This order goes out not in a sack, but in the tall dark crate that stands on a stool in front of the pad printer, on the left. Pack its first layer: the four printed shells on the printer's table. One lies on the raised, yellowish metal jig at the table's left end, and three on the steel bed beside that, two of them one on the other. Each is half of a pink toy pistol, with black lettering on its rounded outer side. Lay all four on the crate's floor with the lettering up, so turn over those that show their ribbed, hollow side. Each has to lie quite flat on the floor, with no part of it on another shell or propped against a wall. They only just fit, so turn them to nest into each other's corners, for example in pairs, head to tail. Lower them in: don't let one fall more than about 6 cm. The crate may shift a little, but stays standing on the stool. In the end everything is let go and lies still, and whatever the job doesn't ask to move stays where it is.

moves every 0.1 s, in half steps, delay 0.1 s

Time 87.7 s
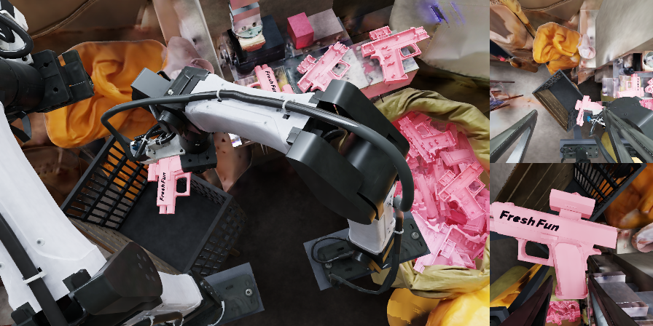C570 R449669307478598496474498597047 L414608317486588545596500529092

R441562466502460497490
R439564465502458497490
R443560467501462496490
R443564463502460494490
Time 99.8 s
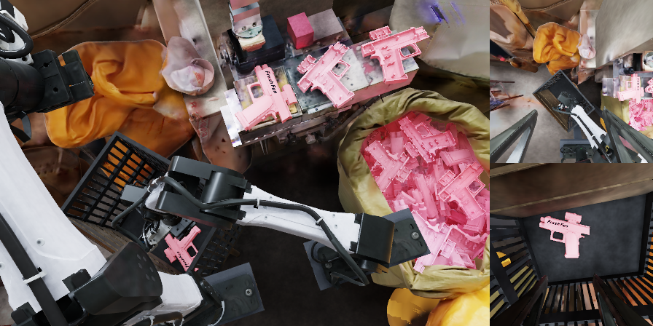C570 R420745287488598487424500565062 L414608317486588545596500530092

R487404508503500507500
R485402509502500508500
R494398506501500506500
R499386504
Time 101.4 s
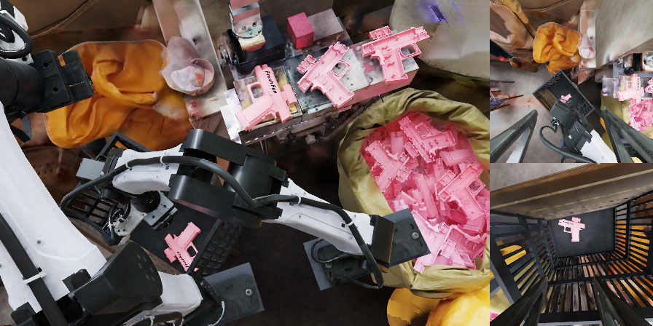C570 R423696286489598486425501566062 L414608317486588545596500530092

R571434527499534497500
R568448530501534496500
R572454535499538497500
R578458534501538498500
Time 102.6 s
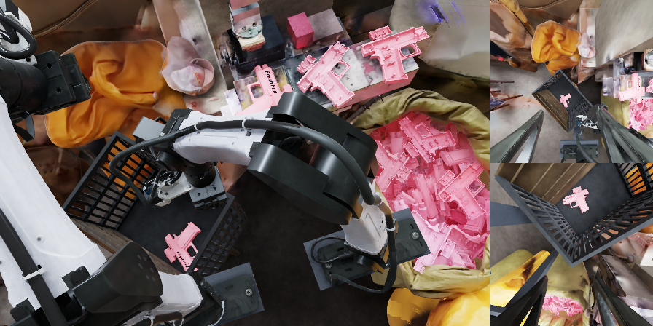C570 R459682296494599488468509594062 L416611318488589544596500527074

R592472527502538497500 L563534510496536507500
R592474524501538496500 L567532508496538507500
R591474526502538494500 L567536508494540506500
R593476525502538494500 L565538507494540506500
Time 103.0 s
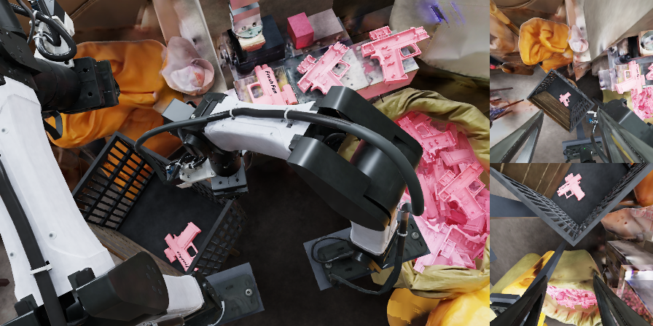C570 R472679299495599488487511599062 L425618320494591542599502510074

R592478524502536494500 L565538507494540506500
R592476524503536495500 L567538508496540507500
R592478524503536495500 L568536509496542507500
R590480523502534494500 L565536507495540504500
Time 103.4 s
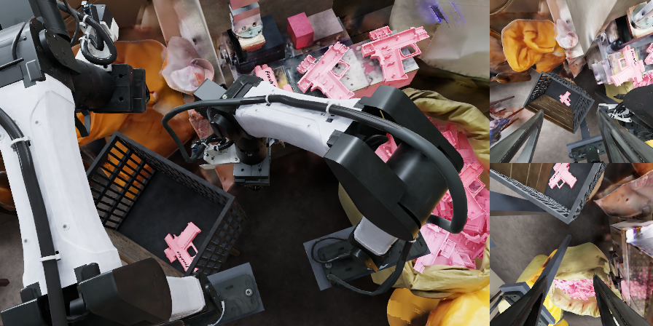C570 R485675303497599488507512599062 L435625323500592538600503491074

R591480526502534494500 L565538507495540504500
R590482528502534494500 L567542508495540504500
R586482525502532494500 L567542508493540503500
R585482527502532494500 L567546508492540505500
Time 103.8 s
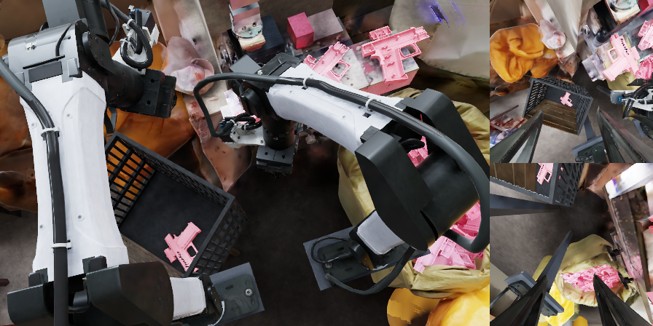C570 R498672309499599487527512596062 L444630325505593535596505473074

R586480530502532494500 L566552512491542503500
R582480532503530495500 L564558511489540502500
R577474539506528494500 L564560511489540502500
R576468548508528495500 L568558509489542502500
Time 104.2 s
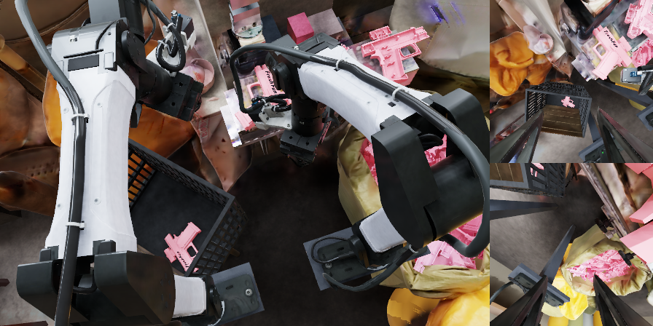C570 R510671313501599483546514588062 L454637328509595531589506456074

R570468550508526495500 L567554508489540502500
R571472552506526494500 L567556508489540502500
R573478553503526492500 L567558508489542502500
R573480550501526491500 L565558507487542501500
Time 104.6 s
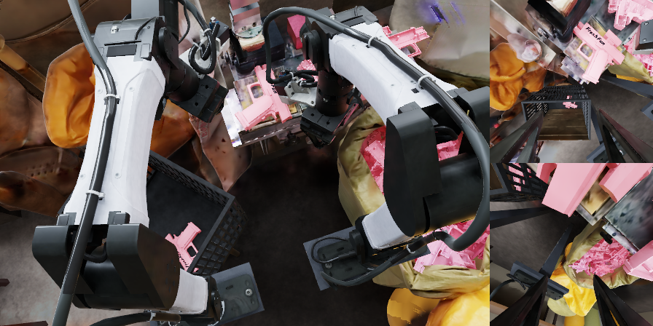C570 R521666321500599485562512578062 L463644331512596525579506440074

R570480550503526492500 L563556506488540500500
R564480544503524492500 L561548506491536499500
R557482540503522492500 L555538507494534498500
R549484532503518492500 L549530506496530499500
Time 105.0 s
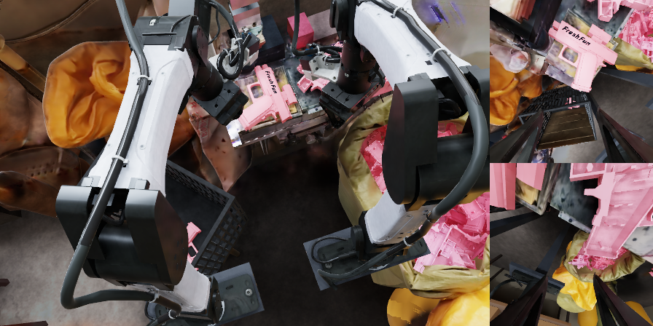C570 R530663329501599484572510569062 L471652332514598516568503427074

R540488524502514494500 L541522507497524498500
R534488517503514495500 L537514510499520497500
R532490516502512497500 L533508512501518496500
R529490514502512497500 L531506511502518497500
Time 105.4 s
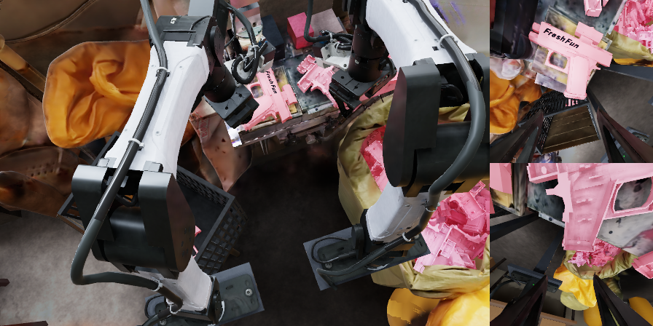C570 R534662332502599484576509564062 L474656332514598512562501422074

R529492514502512497500 L532504509502516497500
R527490510501510496500 L531506508501516496500
R528490511501510496500 L529506510501516496500
R527492513503510495500 L529506510501516496500
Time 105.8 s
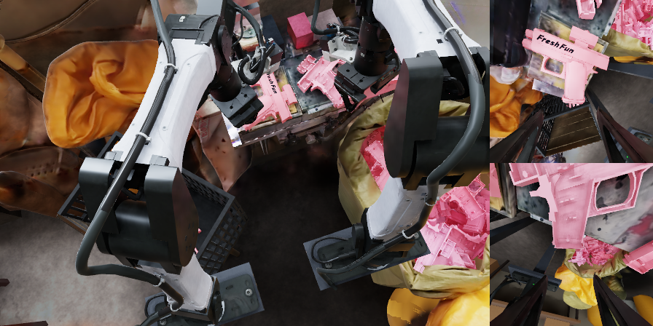C570 R536661334502598483579509561062 L476657333514598511559501419074

R523494508502508497500 L526504508502512494500
R519494503502506497500 L523500505502510494500
R516494501 L521498504503508495500
R514494500 L519498503503508495500
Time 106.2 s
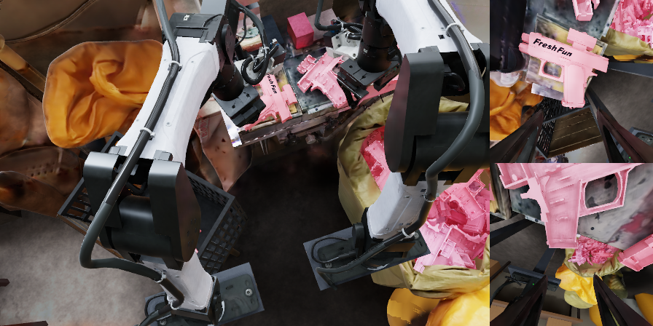C570 R537661335502598483580508559062 L477658333514598510557500418074

R514494500 L519498503501508496500
R513494502 L518498502501508496500
R512494500 L515498503501506496500
R506494502 L511500502
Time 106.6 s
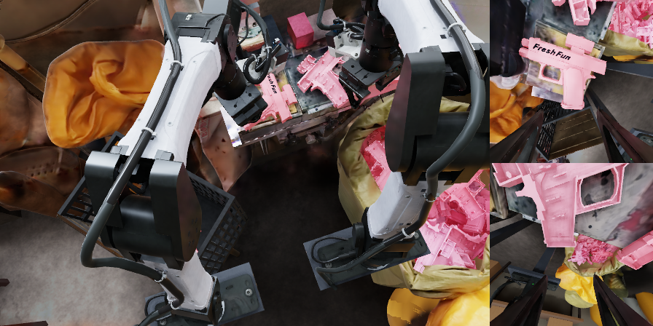C570 R539661335503598483581508558062 L479658333516598511555500416074

R504496501 L506500502
R502496501
hold
hold
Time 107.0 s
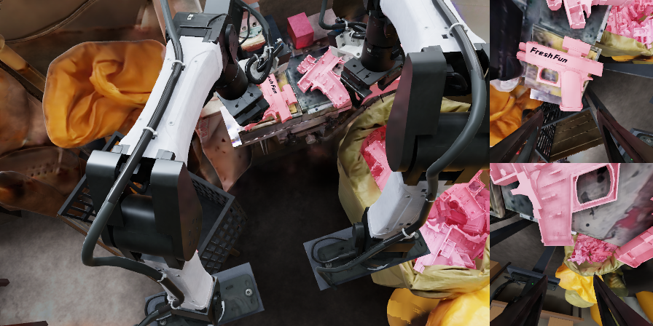C570 R539661335503599483581507558062 L480658334517598510554500416074

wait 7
L503518499
L506534499499502502500
L501552491
L497568479490500505500
L493564478490500505500
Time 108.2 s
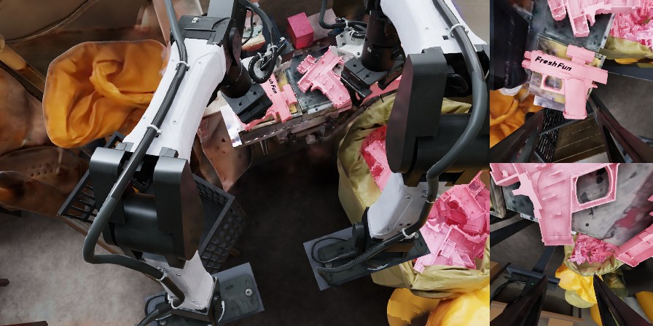C570 R539661335503599483581507558062 L481662336518597514553502415074

L493552478491500503500
L492538480491498503500
L490532479492498505500
L492528480493498503500
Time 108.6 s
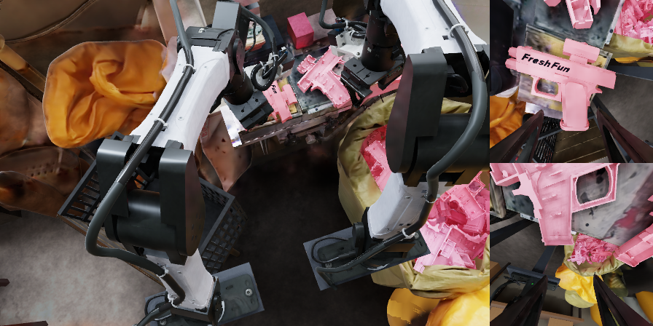C570 R539661335503599483581507558062 L482666336518598513553502415074

L490524479492498505500
L492520480492498505500
L490518482493498503500
L490518482493498503500
L492518480493498503500
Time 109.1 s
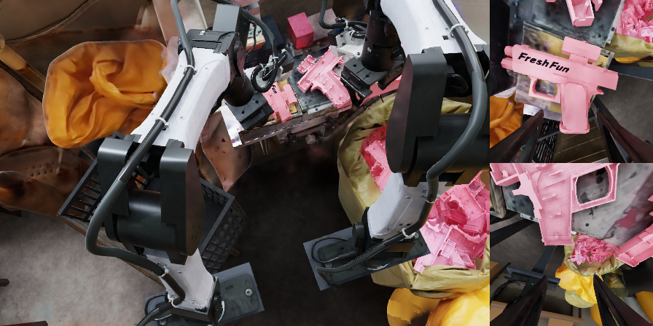C570 R539661335503599483581507558062 L481667335518598512553501415074

L493512486493498503500
L493504493
L495502497499498502460
L495502497499498502460
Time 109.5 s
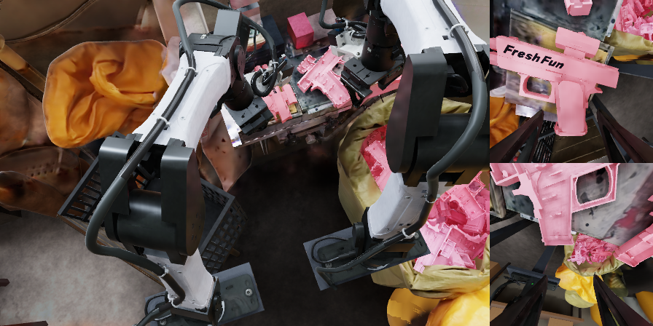C570 R539661335503599483581507558062 L481669334517598511553500415053

L495502497499500502479
L495500497499500502486
L495500497499500502486
L497500498499500502486
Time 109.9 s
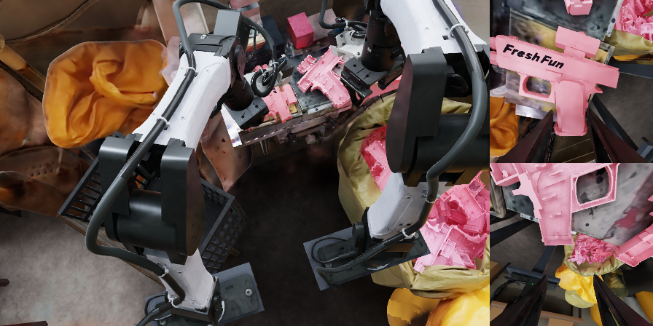C570 R539661335503599483581507558062 L481669334517598511553500415047

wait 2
L496472495
L493444493
L469422470503496499490
L449406462511492498490
L436414456517492497490
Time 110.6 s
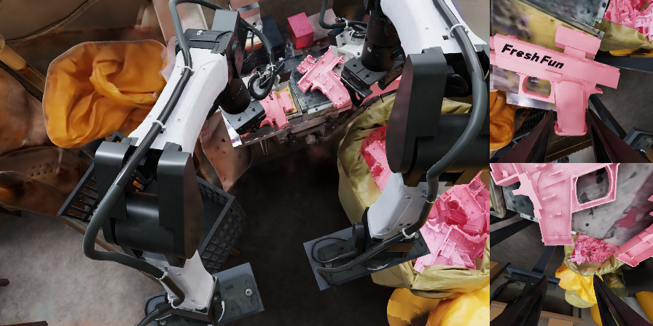C570 R539661335503599483581507558062 L477663327515599505555496417047

L437440450516492498490
L461470465508498498490
L461488460506498499490
L455494456507498497490
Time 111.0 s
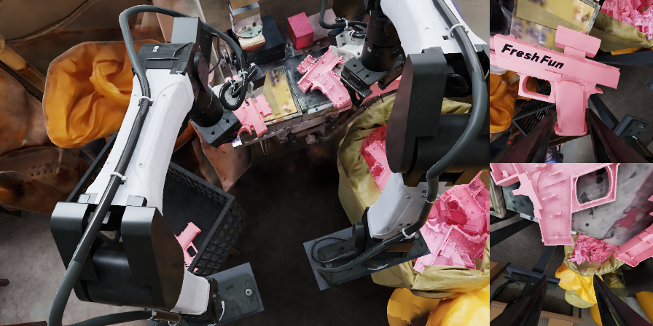C570 R539661335503599483581507558062 L468657318514599508560498420047

L454490458509498497490
L455490463514498497490
L454500460512498496490
L450506453509498497490
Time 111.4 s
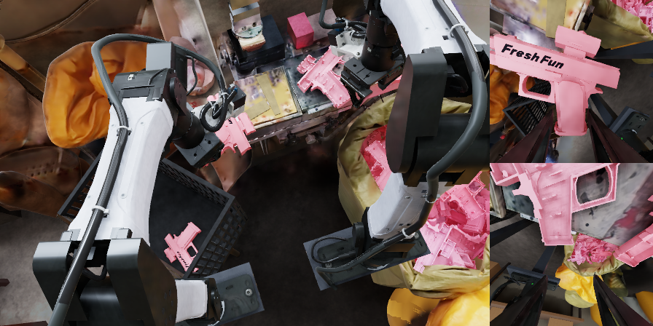C570 R539661335503599483581507558062 L458659309513599508564498423047

L466500471509500497490
L470506473512502496490
L465516470512500496490
L456524457510498495490
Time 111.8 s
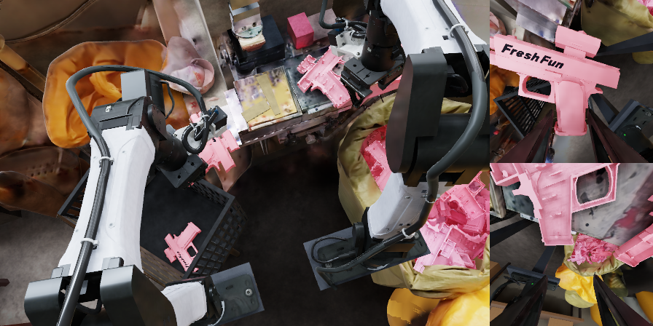C570 R539661335503599483581507558062 L450663301512599509568498426047

L471512474512502496490
L475516479512502496490
L472526477512502496490
L463536466510498495490
